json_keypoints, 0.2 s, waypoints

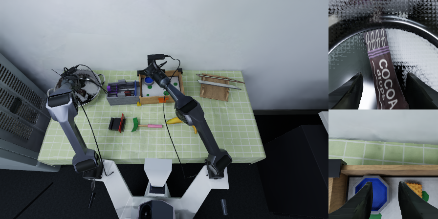R 528 22 128, 59 5 -81, 9 -100 0, 26. L 475 497 32, 35 32 -88, 72 -70 3, 46. Camera -142 -29 938, 46 -2 -89, 0 -100 2
{"right": {"points": [456.7, 16.0, 224.7, 525.5, 45.3, 128.1, 529.6, -0.8, 128.1]}, "left": {"points": [432.5, 458.7, 137.7, 498.5, 474.0, 33.3, 450.9, 520.1, 31.0]}}

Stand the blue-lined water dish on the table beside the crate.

{"right": {"points": [456.7, 16.0, 224.7, 525.5, 45.0, 128.0, 529.6, -0.4, 128.0]}, "left": {"points": [431.0, 458.8, 164.8, 497.3, 473.4, 60.2, 448.6, 520.7, 58.0]}}
